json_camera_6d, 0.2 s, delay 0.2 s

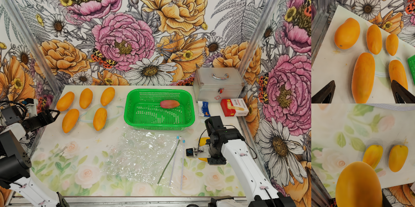R 250 233 802, 13 50 85, 1 -86 51, 40. L -532 62 938, 26 -27 93, 88 -34 -34, 88. Camera 878, 1 -65 -76
{"right": {"position": [0.250, 0.233, 0.802], "rotation": [-0.992, 0.056, 0.117, 0.011, -0.862, 0.507], "gripper": 0.040}, "left": {"position": [-0.532, 0.062, 0.938], "rotation": [-0.409, -0.901, -0.145, 0.875, -0.342, -0.342], "gripper": 0.088}}

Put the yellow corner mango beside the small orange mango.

{"right": {"position": [0.273, 0.291, 0.811], "rotation": [-0.993, 0.112, 0.044, -0.070, -0.838, 0.542], "gripper": 0.000}, "left": {"position": [-0.532, 0.062, 0.938], "rotation": [-0.409, -0.901, -0.145, 0.875, -0.342, -0.342], "gripper": 0.088}}
